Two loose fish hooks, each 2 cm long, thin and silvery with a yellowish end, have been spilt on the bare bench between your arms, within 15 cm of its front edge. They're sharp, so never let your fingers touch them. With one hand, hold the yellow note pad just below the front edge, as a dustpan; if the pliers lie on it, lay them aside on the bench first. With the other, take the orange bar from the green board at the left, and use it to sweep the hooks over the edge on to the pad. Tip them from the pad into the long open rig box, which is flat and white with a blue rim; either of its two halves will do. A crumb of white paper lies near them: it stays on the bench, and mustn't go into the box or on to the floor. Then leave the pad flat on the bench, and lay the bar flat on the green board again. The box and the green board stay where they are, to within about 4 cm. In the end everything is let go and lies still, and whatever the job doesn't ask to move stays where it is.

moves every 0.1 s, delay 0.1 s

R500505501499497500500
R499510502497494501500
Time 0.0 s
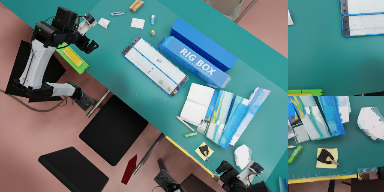C582 R595700197532588534572501430095 L433699348534588534571500429095

R498523505493486502500
R496533508490479503500
R496546512486471504491
R495553516484465504491
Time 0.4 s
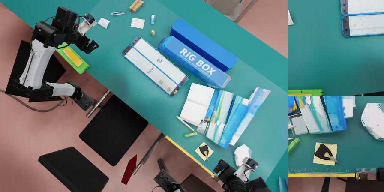C582 R595708197526592531579498439093 L433699348534588534571500429095

R495555517483461504491
R495555516483460503500
R496554514483459503493
R496555512483459503495
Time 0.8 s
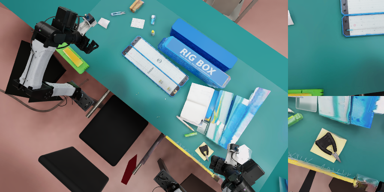C582 R592728203508598519597497478081 L433699348534588534571500429095

R497554510483461502493
R497554508484463502500
R497551505487470502500
R498549503489477502500
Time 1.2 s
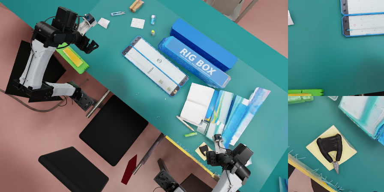C582 R591746208500600505599500514075 L433699348534588534571500429095

R499542500493485501500
R500537499496491500500
R500526498498495500500
R500519499499497500500
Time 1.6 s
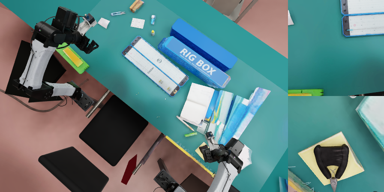C582 R591758208499600500597501525075 L433699348534588534571500429095

R499511499
R497507497
R496505496497499502500
R494505494496499503500
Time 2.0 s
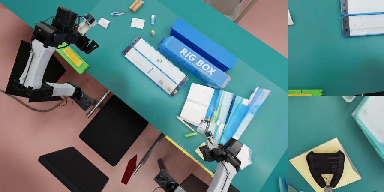C582 R592759209501600502596498526075 L433699348534588534571500429095

R494505494496499503500
R493505493496499503500
R493505494496499503500
R493505493496499503500
R493505493496499504500
R492505493496499504500
R492505493496499504500
R492504493496499504500
R492504493496499504500
R491508492496499504500
R490512490496498504500
R488520487496498504500
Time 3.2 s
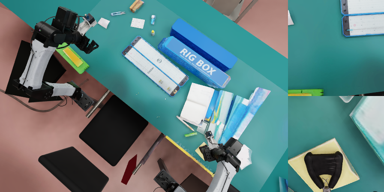C582 R592761209501600502596498526075 L433699348534588534571500429095

R487524486496497503500
R489523488497498502500
R492519492498498502500
R496514496
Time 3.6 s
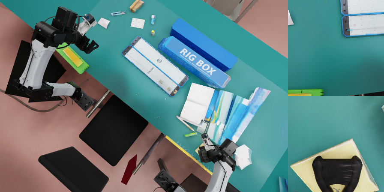C582 R589767205499600500596501528075 L433699348534588534571500429095

R497513497
R496513496
R495513494497499503500
R494510494497499503500
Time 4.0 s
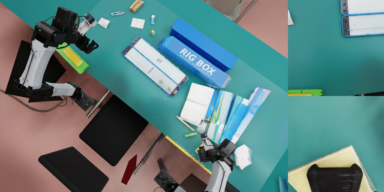C582 R590771206501600501596499528075 L433699348534588534571500429095

R494507494497499503500
R493505494497499503500
R493504493497499503500
R493504492497499503500
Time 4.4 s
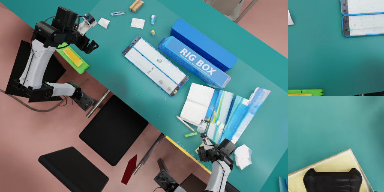C582 R590771206502600502596498528075 L433699348534588534571500429095

R493504492496499504500
R493504493496499504500
R492503493497499503500
R493503493497499503500
R493503493497499503500
R493502493497499503500
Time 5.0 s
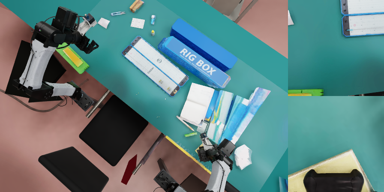C582 R590772206502600502596498529075 L433699348534588534571500429095

R493502493497499503500
R493502493496500503500
R493502493496500503492
R493502493497500503492
R493502493497500504484
R493502493497500504488
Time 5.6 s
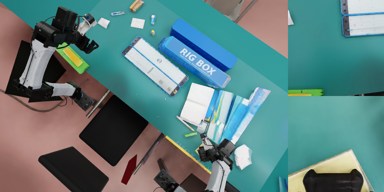C582 R590772206502600502596498529065 L433699348534588534571500429095

R493502493497499504493
R492502493497499504500
R492502494497499504500
R492502494497500504500
R492502494497500504492
R492502493497500504492
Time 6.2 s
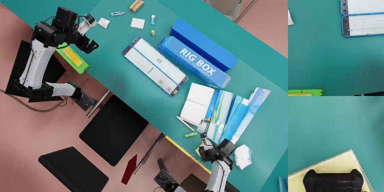C582 R590772206502600502596498529052 L433699348534588534571500429095

R492502493497500504485
R493502494497500503488
R492502494497500503489
R493502494497500503492
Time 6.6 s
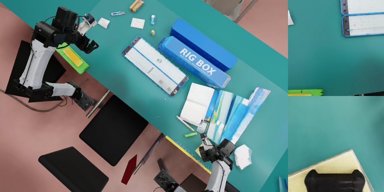C582 R590772206502600502596498529049 L433699348534588534571500429095

R493502493497500503492
R493502493497500503490
R493502493497500503490
R493502493497500503490
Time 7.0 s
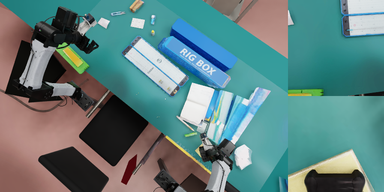C582 R590772206502600502596498529049 L433699348534588534571500429095

R493502493497500503490
R493497493497500503490
R494492493497500503490
R499481492497500503490
R505471492497500503490
R524466490
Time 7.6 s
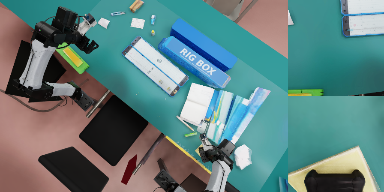C582 R589770205499600499596501529049 L433699348534588534571500429095

R541467487
R556479481
R561493478499497502490
R552508480498495503490
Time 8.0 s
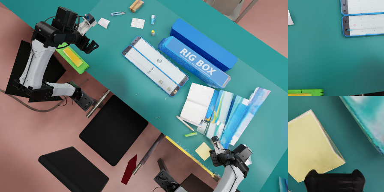C582 R606762200500600500597500525049 L433699348534588534571500429095

R543514485499495502490
R526518492499494501490
R517520498500495500490
R511517502501496498490
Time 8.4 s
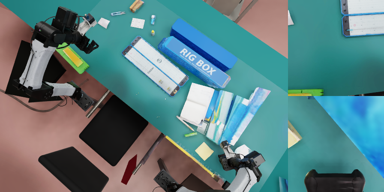C582 R616768195497600498596504526049 L433699348534588534571500429095

R508515503501497498490
R505512502
R503510501
R502507501
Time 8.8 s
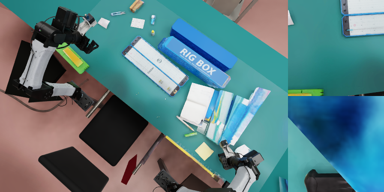C582 R618772196498600499596502529049 L433699348534588534571500429095

R501505500
R501504500
R500504500
R500504499
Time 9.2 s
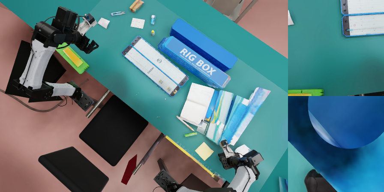C582 R618772196499600499596501529049 L433699348534588534571500429095

R500504499
R500504499
R500504499
R500504499
R500503499
R500502500
R500502500
R500502500
R500502500
R500502500
R500502500
R500502500
R500502499
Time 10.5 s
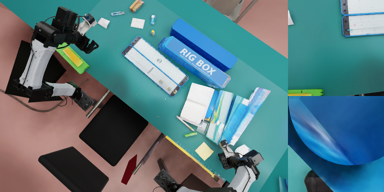C582 R618772196499600499596502530049 L433699348534588534571500429095

R500502500
R500502500500500500507 L497503500501498500500
R500502500 L495505501501495500500
R500502500500501500516 L488512502503488500500
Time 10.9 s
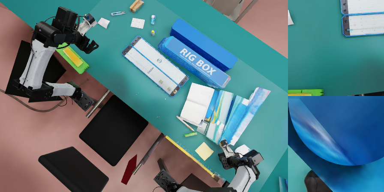C582 R618772196498600499595502530049 L433701347534588533571499430095

R500502500500501500516 L482515504506482499500
R500500500500501500512 L476520505509476499495
R502499500 L473521509511471499495
R503497501 L471522512512468499495
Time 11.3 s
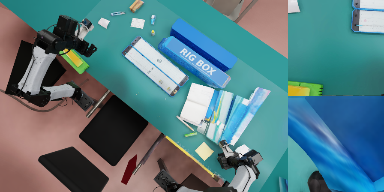C582 R617773196496600498595504530065 L426709346525588541583502444090

R503495501 L470522515513466499500
R503487501 L470522516513466499500
R503478501 L469521516514465498500
R501465501501503498500 L468520515514465498495
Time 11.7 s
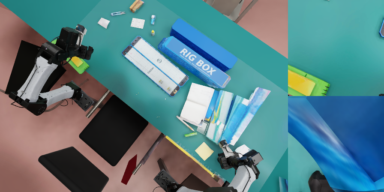C582 R617772196496600498595504530065 L417719347509584553596507472088

R498453502502505497500 L467521514514465499495
R489451503504513497505 L467520514515464499495
R480450504506521496505 L466521513515464499500
R470459506508531495509 L465521512515464499500
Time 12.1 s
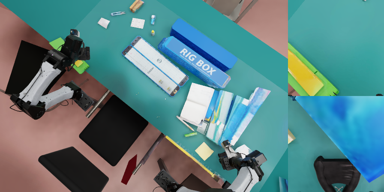C582 R617765196497600498597503524068 L409728349492580560600510501082

R461471509510538496507 L465520511515464500500
R455483511511543498509 L464520510515464500495
R460486514513547496506 L464521510515464500495
R465486516514549494509 L463522509515465501495
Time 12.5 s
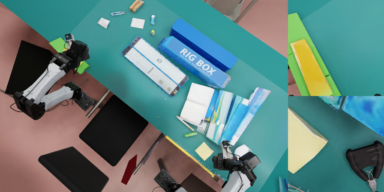C582 R605759196500600503600501492079 L400738350473574561594508532078

R467484516515550493507 L463523508515465501500
R471486516515548492510 L468523507514470501500
R473490515514547493507 L472522506513474501500
R481500512512540494505 L480521505511481501500
